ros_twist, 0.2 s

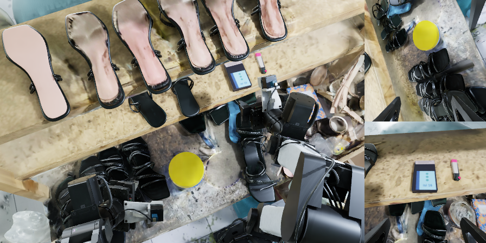R 310 -345 314, 83 -13 -55, -15 -99 0, 94. L 208 73 289, 28 -49 -82, -79 37 -49, 69. Camera 60 4 1056, 35 -16 -92, -41 -91 0

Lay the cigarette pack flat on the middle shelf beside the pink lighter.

right_twist: {linear: {x: 0.000, y: 0.002, z: 0.000}, angular: {x: 0.00, y: 0.00, z: 0.00}}
right_gripper: {position: 0.095}
left_twist: {linear: {x: 0.000, y: 0.000, z: 0.000}, angular: {x: 0.00, y: 0.00, z: 0.00}}
left_gripper: {position: 0.069}
